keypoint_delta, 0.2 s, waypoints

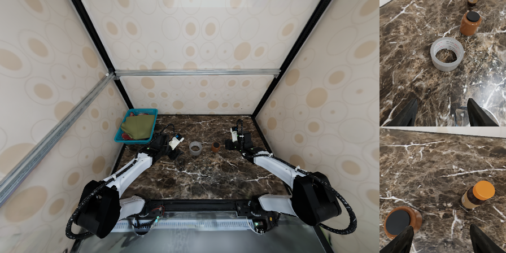R 286 677 435, -9 67 74, 99 -1 13, 73. L -66 658 362, 59 68 44, 62 -3 -78, 64. Camera 798, 0 77 64, 100 -1 0

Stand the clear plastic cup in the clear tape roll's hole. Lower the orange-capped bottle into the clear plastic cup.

R527500501505486510488487510 L476507472537473451536470521
